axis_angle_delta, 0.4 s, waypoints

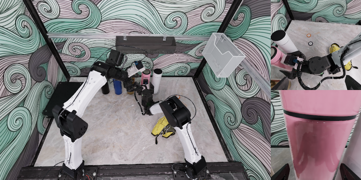R 562 -85 110, 100 -5 -4, -4 -100 4, 82. L 390 -23 314, 15 -81 -57, -99 -17 -3, 91. Camera -94 21 828, 64 -3 -77, -2 -100 2

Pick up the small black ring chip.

right position: -7.2 -2.6 -0.4; rotation: 0.21 0.60 -0.77 17.9; gripper: 7.6
left position: -0.3 0.0 -2.0; rotation: 0.70 0.71 0.11 3.7; gripper: 9.2
